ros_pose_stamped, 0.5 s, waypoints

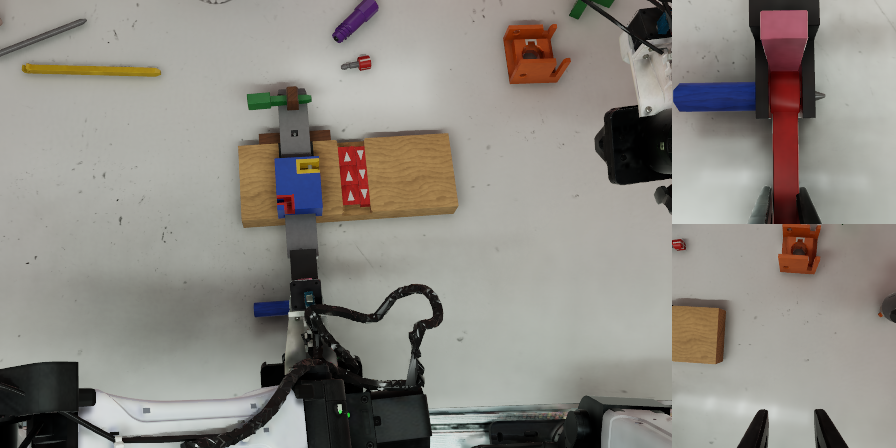R 292 -314 202, 41 6 -91, 13 -99 0, 30. L 104 -5 27, 47 2 -88, 5 -100 0, 13. Camera 0 0 854, 31 -5 -95, -3 -100 4
right_pose: {position: {x: 0.2917, y: -0.3141, z: 0.2020}, orientation: {x: -0.975, y: -0.062, z: -0.213, w: 0.015}}
right_gripper: {position: 0.0297}
left_pose: {position: {x: 0.1038, y: -0.0054, z: 0.0266}, orientation: {x: -0.970, y: -0.023, z: -0.243, w: 0.006}}
left_gripper: {position: 0.0131}

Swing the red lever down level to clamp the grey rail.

right_pose: {position: {x: 0.2917, y: -0.3141, z: 0.2020}, orientation: {x: -0.975, y: -0.062, z: -0.214, w: 0.016}}
right_gripper: {position: 0.0299}
left_pose: {position: {x: 0.1051, y: -0.0070, z: 0.0230}, orientation: {x: -0.961, y: -0.027, z: -0.275, w: 0.009}}
left_gripper: {position: 0.0000}
